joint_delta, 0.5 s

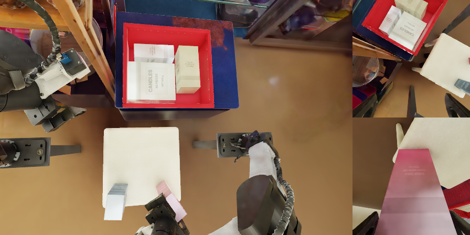R joints 124 129 97 -80 0 0, -186 -91 638, 21 -30 -93, 83 56 0, 93. L joints -60 60 60 -60 0 0, 128 151 812, 25 -42 -87, -87 -50 0, 93. Camera 10 -2 1257, 14 -18 -97, -3 -98 18

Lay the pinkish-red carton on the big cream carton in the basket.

R499548493520505501490
